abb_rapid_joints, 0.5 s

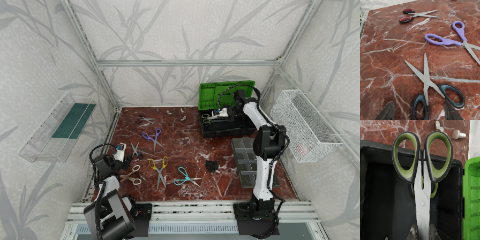R joints 3 128 115 -54 -30 -94, 514 -190 143, 32 53 -79, 89 11 44, 11. L joints 35 61 14 10 36 32, 277 376 93, 86 -12 -50, -19 -98 -10, 50. Camera -111 52 879, 63 1 -77, 0 -100 -1
T_ROB_R: MoveAbsJ [2.9,127.7,115.3,-54.2,-30.4,-94.3], vmax, fine, tool0;
T_ROB_R: g_MoveTo 11.3;
T_ROB_L: MoveAbsJ [34.6,60.6,13.5,9.8,36.2,31.6], vmax, fine, tool0;
T_ROB_L: g_MoveTo 50.2;

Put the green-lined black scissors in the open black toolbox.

T_ROB_R: MoveAbsJ [-2.9,144.9,128.1,-53.9,-33.4,-100.2], vmax, fine, tool0;
T_ROB_R: g_MoveTo 0.0;
T_ROB_L: g_MoveTo 51.0;
